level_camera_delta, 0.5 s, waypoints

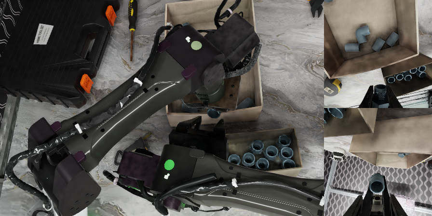R -10 676 227, 26 58 77, -96 13 23, 41. L 5 698 282, 12 99 10, 97 -10 -23, 23. Camera 868, -14 92 36, 99 15 0

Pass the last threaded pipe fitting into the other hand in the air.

R500506507501501501501 L501502500500500500489
